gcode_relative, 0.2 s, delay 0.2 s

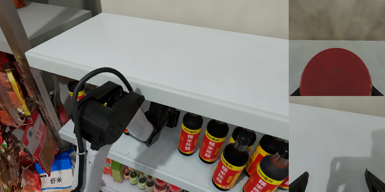R 274 -275 419, 85 -1 -52, 0 -100 2, 92. L 474 38 65, 91 -22 -36, -24 -97 0, 73. Camera -132 39 638, 76 12 -64, 16 -99 0

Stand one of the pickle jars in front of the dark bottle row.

T2 G91 G1 X-22.5 Y7.0 Z17.4 A-0.6 B-1.5 C0.4 S31.8
